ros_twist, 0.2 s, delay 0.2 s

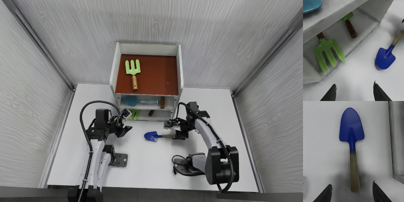R 164 -116 79, -4 50 -87, 100 4 -3, 59. L 173 146 121, 49 -55 -68, -70 -71 7, 53. Camera -155 0 976, 50 3 -87, 9 -100 2

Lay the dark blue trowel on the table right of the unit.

right_twist: {linear: {x: -0.003, y: -0.001, z: -0.091}, angular: {x: 0.00, y: 0.01, z: 0.01}}
right_gripper: {position: 0.058}
left_twist: {linear: {x: 0.000, y: 0.000, z: 0.000}, angular: {x: 0.00, y: 0.00, z: 0.00}}
left_gripper: {position: 0.051}
